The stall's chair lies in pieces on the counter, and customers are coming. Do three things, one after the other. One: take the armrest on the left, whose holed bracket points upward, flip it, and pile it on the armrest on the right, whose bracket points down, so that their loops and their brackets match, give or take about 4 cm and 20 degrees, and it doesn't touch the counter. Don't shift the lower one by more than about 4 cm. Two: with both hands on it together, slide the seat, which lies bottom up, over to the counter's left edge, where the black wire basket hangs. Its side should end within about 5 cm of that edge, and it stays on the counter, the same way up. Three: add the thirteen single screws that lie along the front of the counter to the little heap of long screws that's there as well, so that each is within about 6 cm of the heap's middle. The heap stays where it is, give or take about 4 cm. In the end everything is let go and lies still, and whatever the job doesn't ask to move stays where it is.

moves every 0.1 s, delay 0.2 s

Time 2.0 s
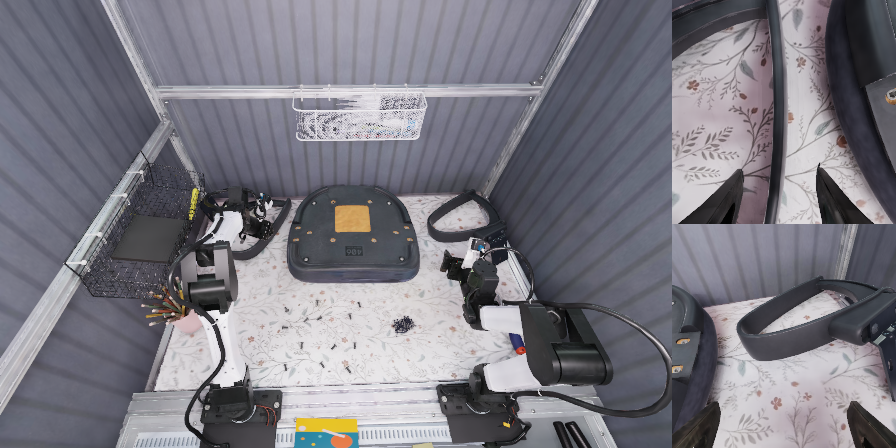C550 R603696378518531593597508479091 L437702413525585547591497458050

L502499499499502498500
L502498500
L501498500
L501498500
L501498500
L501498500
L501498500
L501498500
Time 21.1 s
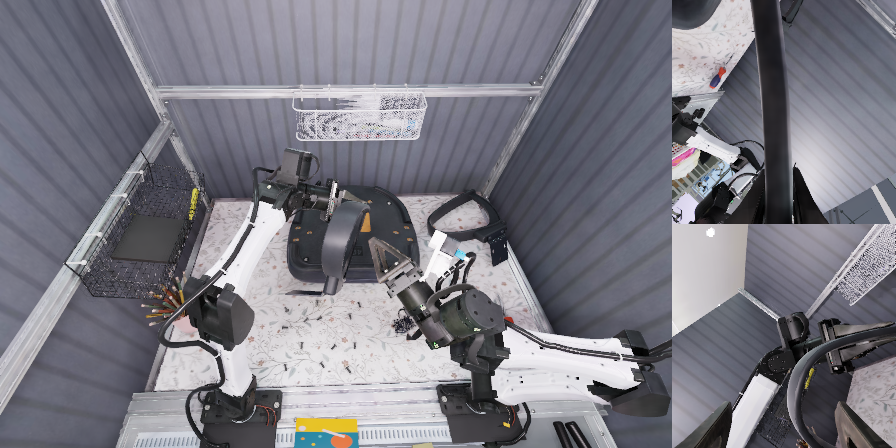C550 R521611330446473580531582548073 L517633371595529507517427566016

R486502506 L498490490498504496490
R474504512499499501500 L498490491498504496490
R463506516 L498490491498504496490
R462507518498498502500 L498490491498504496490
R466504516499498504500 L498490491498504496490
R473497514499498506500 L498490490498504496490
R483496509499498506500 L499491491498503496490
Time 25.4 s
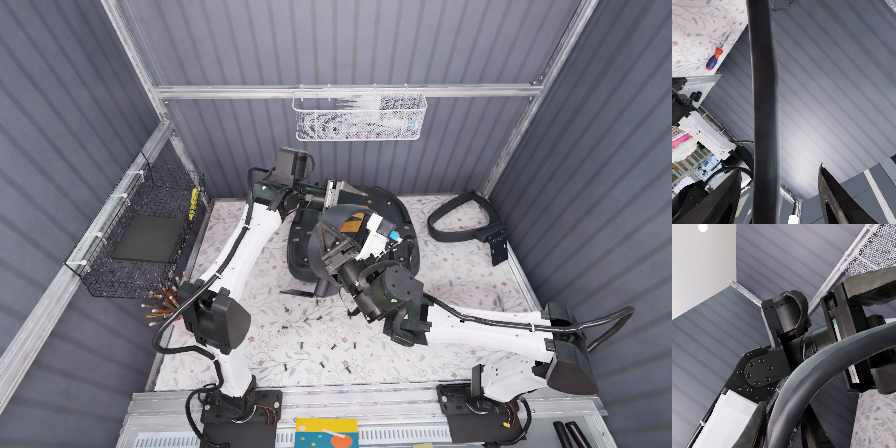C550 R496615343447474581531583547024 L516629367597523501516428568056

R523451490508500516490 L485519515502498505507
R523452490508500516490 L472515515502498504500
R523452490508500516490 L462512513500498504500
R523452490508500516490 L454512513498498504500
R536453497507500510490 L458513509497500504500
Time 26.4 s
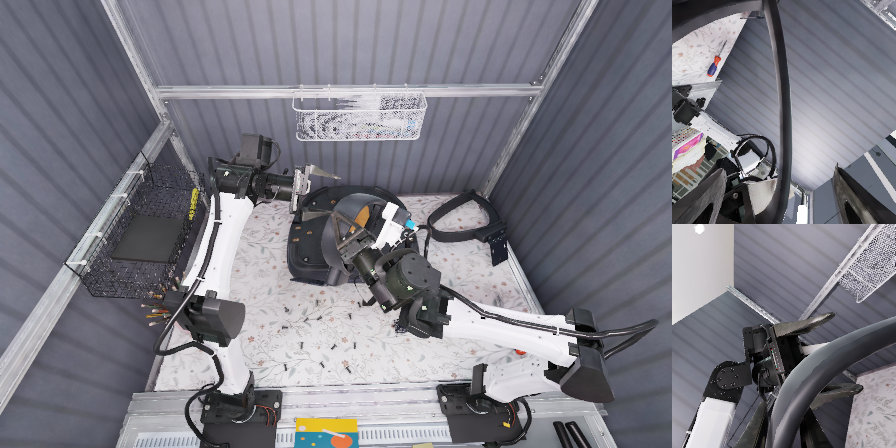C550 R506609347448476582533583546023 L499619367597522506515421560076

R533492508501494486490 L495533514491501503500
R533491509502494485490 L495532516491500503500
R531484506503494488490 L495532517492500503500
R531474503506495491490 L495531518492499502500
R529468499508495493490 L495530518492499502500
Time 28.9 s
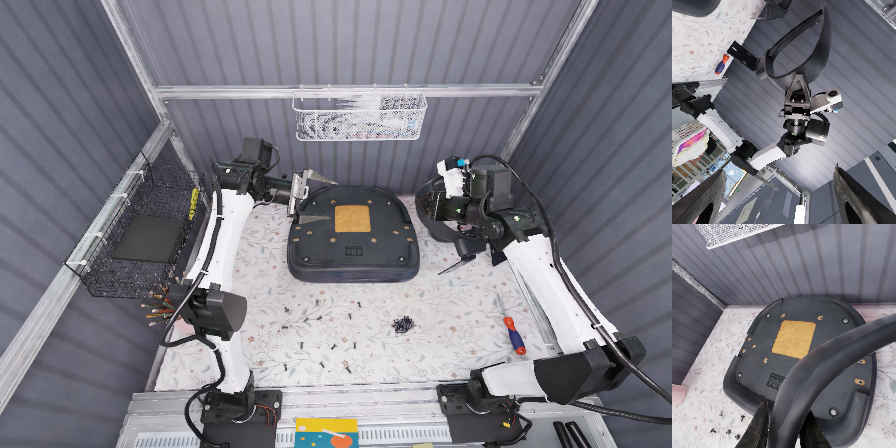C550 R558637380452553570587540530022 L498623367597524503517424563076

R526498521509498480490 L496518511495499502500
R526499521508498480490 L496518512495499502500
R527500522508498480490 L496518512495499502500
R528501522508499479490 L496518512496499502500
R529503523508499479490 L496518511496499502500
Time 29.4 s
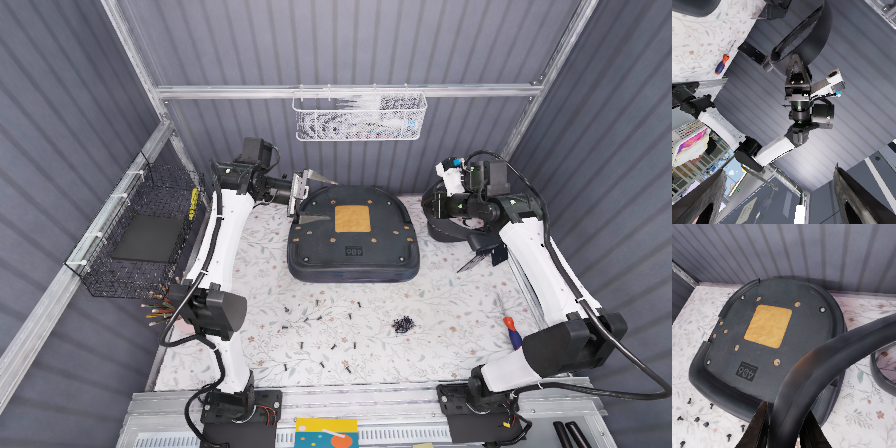C550 R565646386458565564591528531022 L498623367597524503517424563076

R530504523507499479490 L496518512495499502500
R534507525506499477490 L496518512495499502500
R537510527505499475490 L496518512496499502500
R539513528505499474490 L496518511495499502500
R532505522507500478490 L496518512495499502500
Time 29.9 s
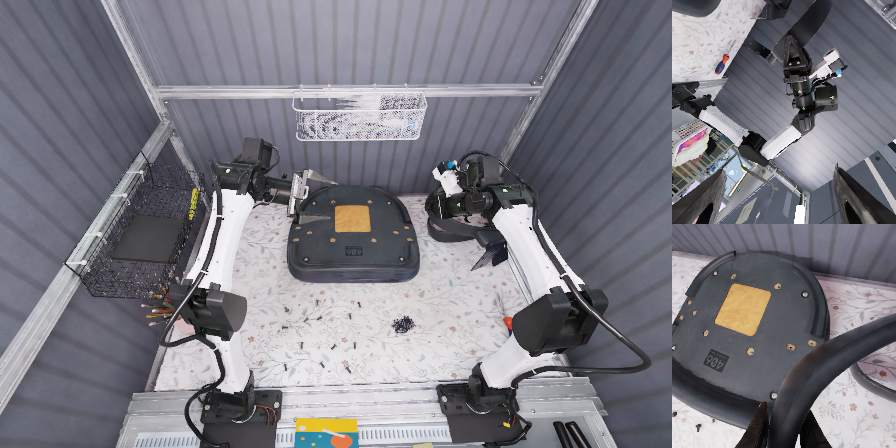C550 R572656392465575557593518533022 L498623367597524503517424563076

R532507520506500478490 L496518512496499502500
R532508521505500477490 L496518512495499502500
R535512524504499475490 L496518512495499502500
R534509523505500477490 L496518512496499502500
R533507520505500478490 L496518512496499502500
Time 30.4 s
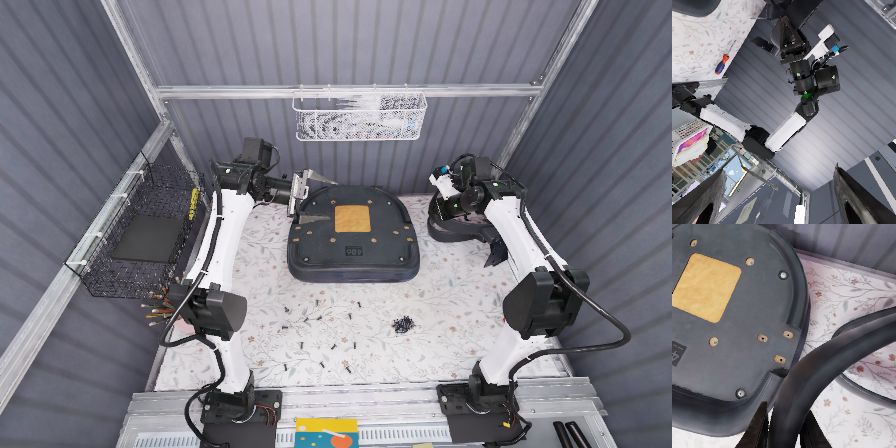C550 R578667398475582551593507535022 L498623367597524503517424563076

R532502518505501479490 L496518512495499502500
R531498518506501479490 L496518511495499502500
R530496517506501480490 L496518512496499502500
R529494515506501482490 L496518512496499502500
R528492514507502483490 L496518512495499502500
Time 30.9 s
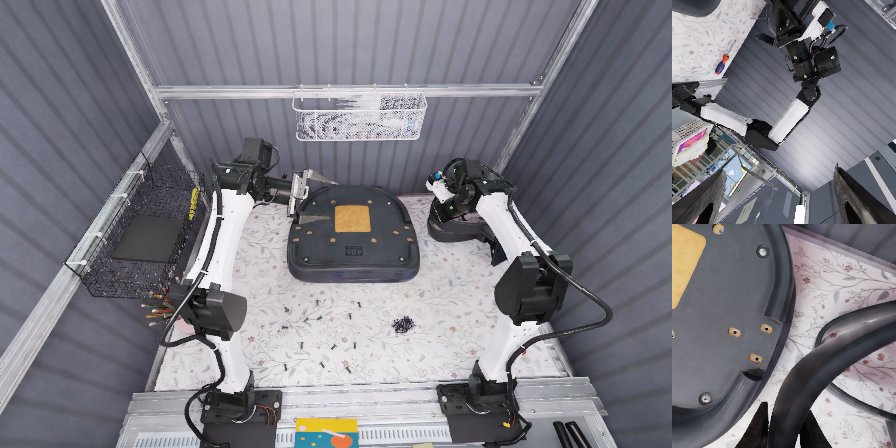C550 R582677402483587545593499538022 L498623367597524503517424563076

R528490513507502483490 L496518512495499502500
R527490513507502483490 L496518512496499502500
R527490513507502483490 L496518512496499502500
R527491514506502483490 L496518512495499502500
R526488513507502484490 L496518512496499502500
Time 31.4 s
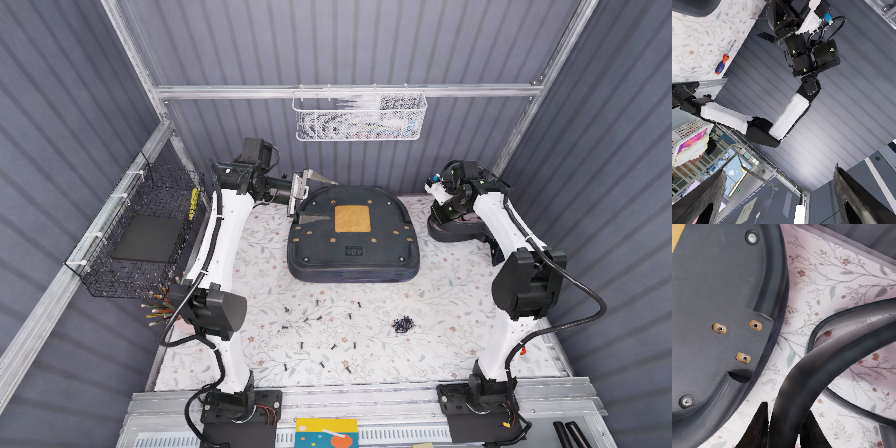C550 R584681404487589543592495539022 L498623367597524503517424563076

R525485512508502485490 L496518512495499502500
R524483510508503486490 L496518512495499502500
R524482509508503486490 L496518511496499502500
R523482509508503486490 L496518511496499502500
R523482509508503486490 L496518512495499502500
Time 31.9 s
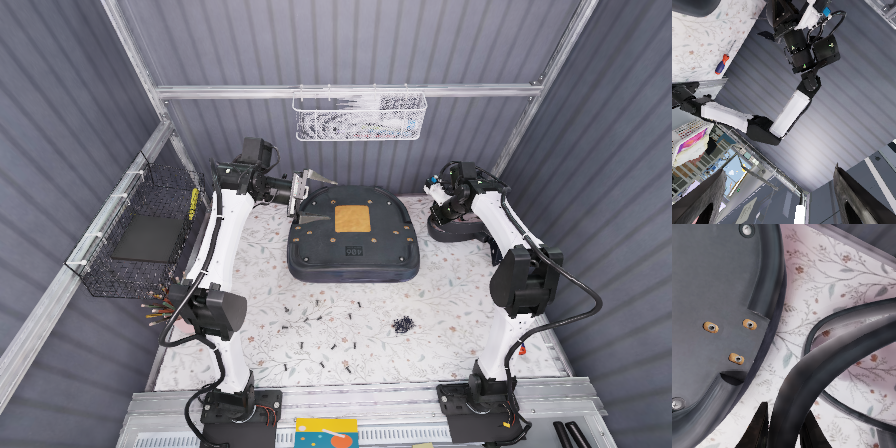C550 R585682405488590542591493540022 L498623367597524503517424563076

R523482509508503486490 L496518512495499502500
R523482509508503487490 L496518512496499502500
R523482509508503487490 L496518511496499502500
R523482509508503487490 L496518512495499502500
R523482509508503487490 L496518512495499502500
R522482509508503487490 L496518512496499502500
R521482509508503487490 L496518512495499502500
R519482509507503489490 L496518512495499502500
R516483508507503490490 L496518511495499502500
R515484507507503491490 L496518512495499502500
R515487506506503491490 L496518512495499502500
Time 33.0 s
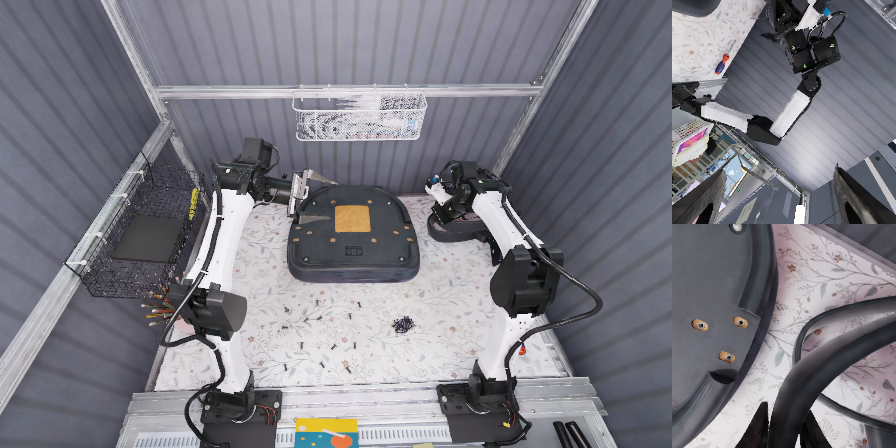C550 R587682405492590544591489540022 L498623367597524503517424563076

R514487505505503492490 L496518512496499502500
R514487505505503492490 L496518512495499502500
R514487505505504492490 L496518512495499502500
R514487505506504492490 L496518511495499502500
R514487505505504492490 L496518512496499502500
R514487505505504492490 L496518511496499502500
R514487505505504492490 L496518512495499502500
R514487505505504492490 L496518512495499502500
R514487505506504492490 L496518512495499502500
R513488505505503492490 L496518512496499502500
R511488504505503494490 L496518511495499502500
R509489503504502495490 L496517510496500502500
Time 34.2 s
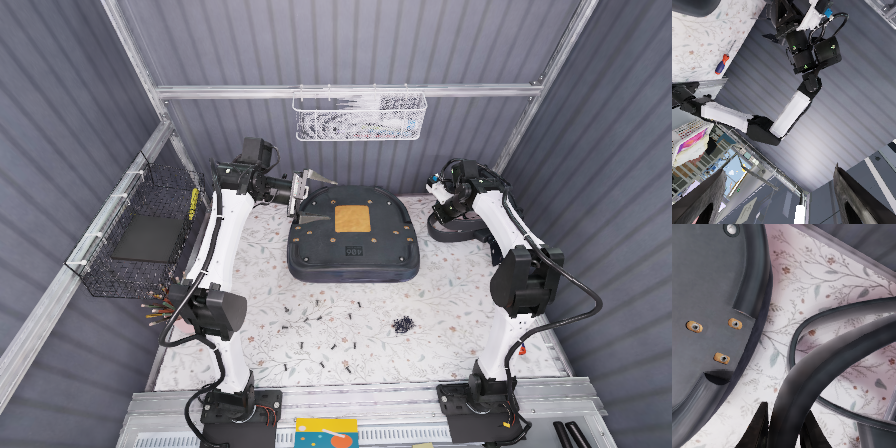C550 R588681406494589545591486539022 L498623367597524503517425563076

R508489503504502495490 L497515509497500502500
R508489503504502495490 L497514509497500501500
R508489503504502495490 L497514508497499501500
R508489503504502495490 L497513507497499501500
R508489503504502495490 L497513507497499501500
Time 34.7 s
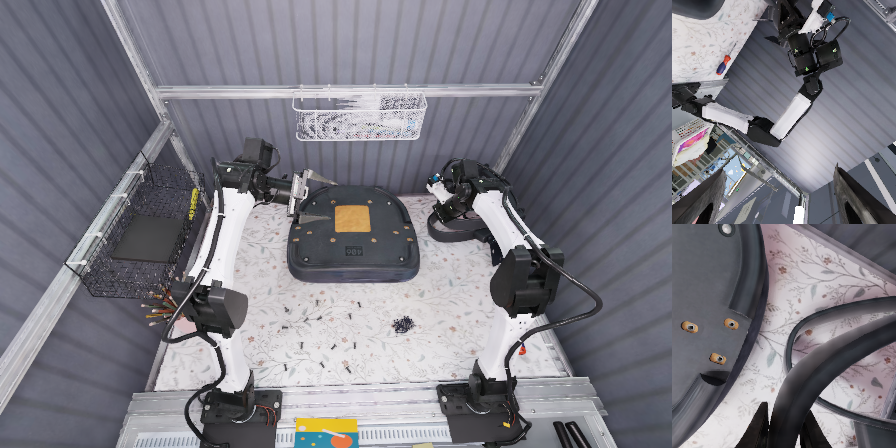C550 R589681406496589545591485539022 L497625368597525503517425564076

R507489503504501496490 L497511506
R505490502504501497490 L497510506
R503491501503500498490 L497510506
R501492500 L497510506
R501493499 L497510506
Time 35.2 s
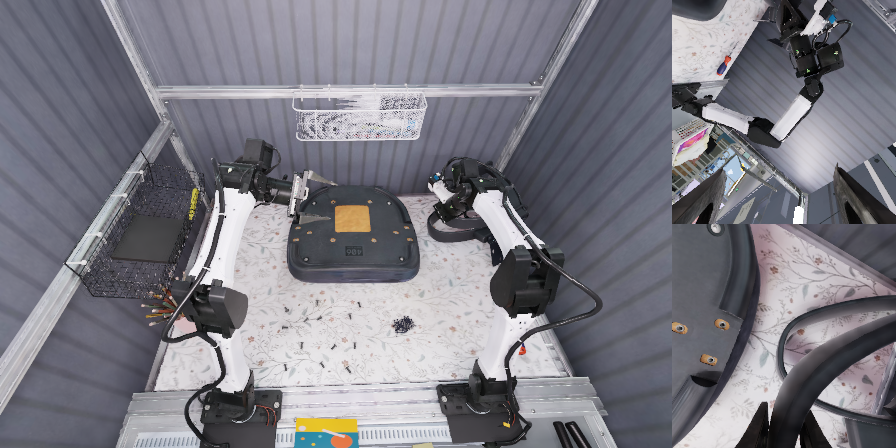C550 R590680407499588547591481537022 L497626368597525503517426565076

R501493499 L497510506
R501493499 L497510506
R500503505499501499490 L499524502501500508460
R500512512495503497490 L501539499505500515460
R500523518492504496490 L503551498508500521460
R502540519487505495490 L504557497509500525463
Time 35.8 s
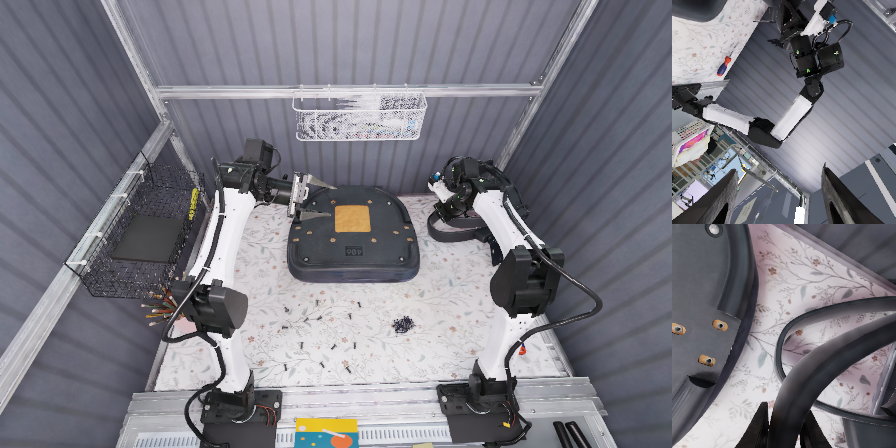C550 R591679408500588548591480537022 L497626369597526503518425563048

R499559512481505496490 L504551497512501527472
R496566505477505497490 L501546498515502528495
R495559499480505497490 L499544501515502528500
R496549494483504497490 L497546503514502529500
R498541489486504497490 L496546505514503529500
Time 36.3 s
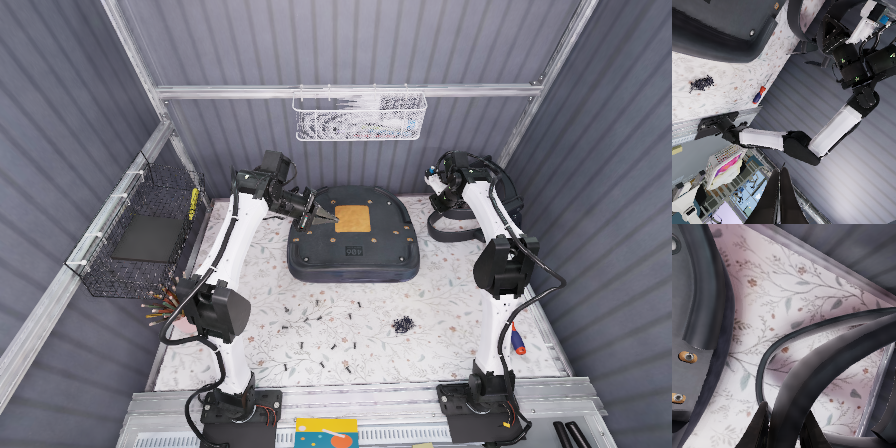C550 R592686420506590543591477535022 L500642367587548505538426555000

R500536490488504497490 L496545508514503529500
R501536490489504497490 L495544510514504530500
R501537490489504498490 L495545513513504530500
R500538489489504498490 L494546517513504530500
R499539489490504498490 L494548520512504531500
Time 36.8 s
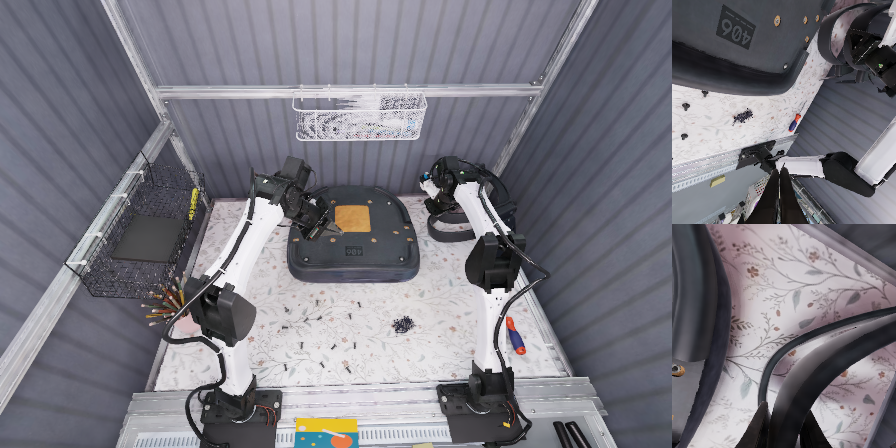C550 R591693421508592537591478535022 L503652367571570510561432541000

R499536489490503498490 L494548524512505531500
R500535488490503498490 L494546526513506531500
R499533487490503498524 L493543527513506531500
R499534487490503498524 L492541527513506531500
R498534485489503499521 L492540528514507531500
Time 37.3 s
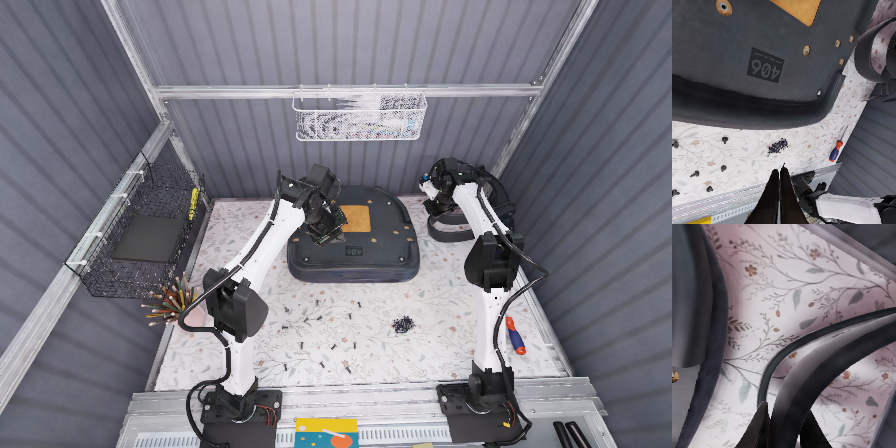C550 R592695422509592537591477534023 L505664371549586516581449528000

R491539478485501504500 L491540529513507531500
R488527471488499509500 L491540531513507531500
R488512469494498512500 L491539533514508531500
R488512469493498512500 L489530526510506525500
R485502471497496514500 L489529527510506525500
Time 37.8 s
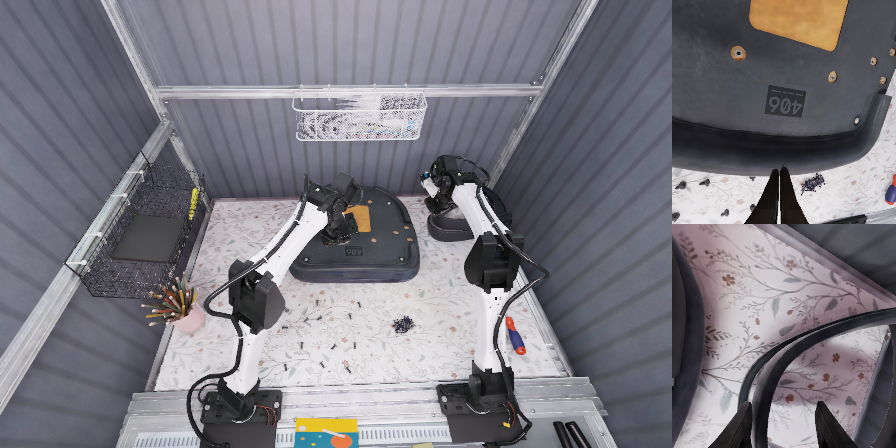C550 R594692424517589543589468532045 L507674378525593525594471515000

R485503473499495516500 L489529530512507526500
R483525471492495515500 L490525525510506523500
R479532468490490518460 L490522516506504518500
R474537464490484520460 L490514511504502514500
R470552453486478522476 L489508510504501511500
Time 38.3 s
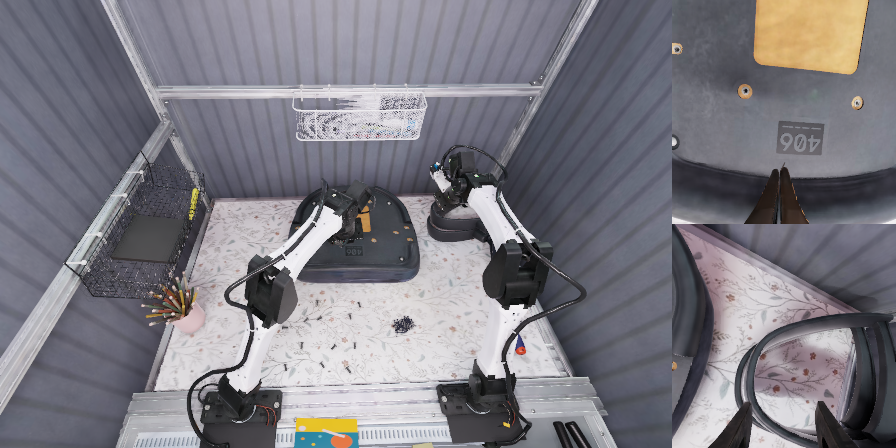C550 R596675420513580559589464528035 L508682385509594533599489506000

R468553451485474522500 L490508509503501510500
R464553452485472523500 L490510507502501510500
R465552461484477521500 L491510507501501509500
R463554457483477521500 L491510506501501509500
R463552455483476522500 L491511506501501509500
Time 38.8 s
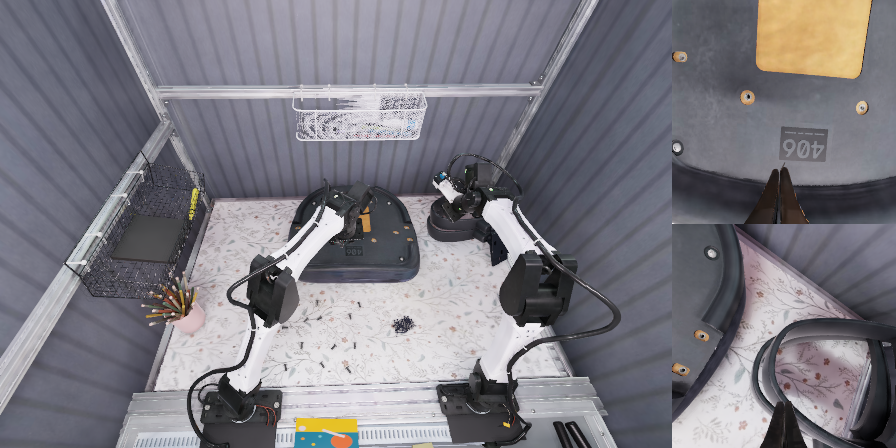C550 R594677411494578562584470546000 L507682386507593535599491505000

R466550456482481520500 L490513505501501510500
R468547457482482520500 L490513505500501510500
R468545458482483520500 L490513505500501510500
R469546459480485520500 L490513505500501510500
R471545458480486520500 L489514504500501510500
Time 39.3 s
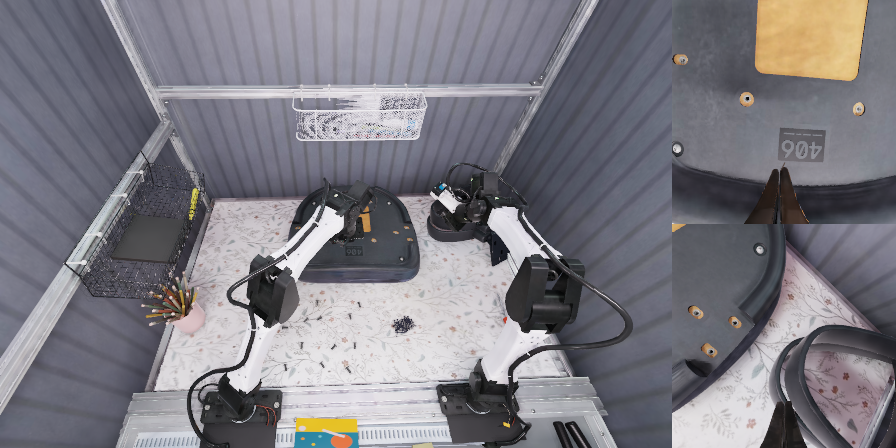C550 R591681406478577559574473562000 L508681387507593536599491505000

R470545458479487520500 L489515504500501510500
R470546456479488520500 L490513503500500509500
R471544456478488520500 L491511502500500508500
R471543456478489519500 L491511502500500508500
R472541456478489520500 L491511502500500508500
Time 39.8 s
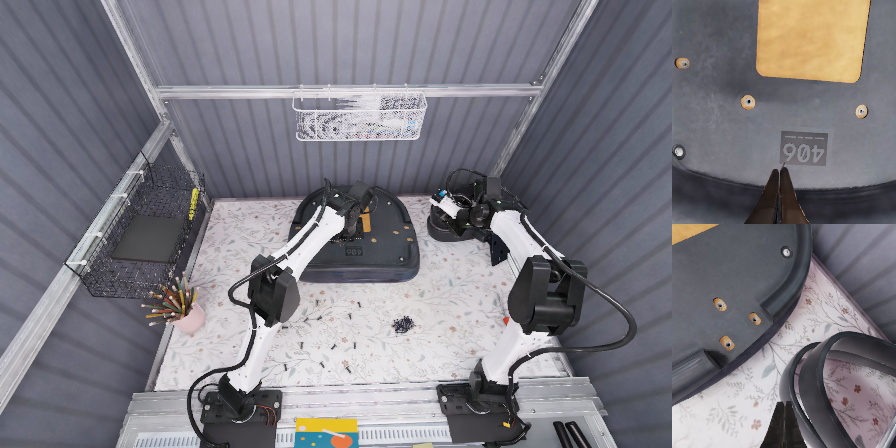C550 R589683403469576556567475570000 L507682387506593537600492504000

R471543454477489520500 L491511502500500508500
R472542456477491519500 L492511502499500508500
R473540458477494519500 L492511502499500507500
R474539459476495518500 L492511501499500507500
R474538460476496518500 L491510501500500507500
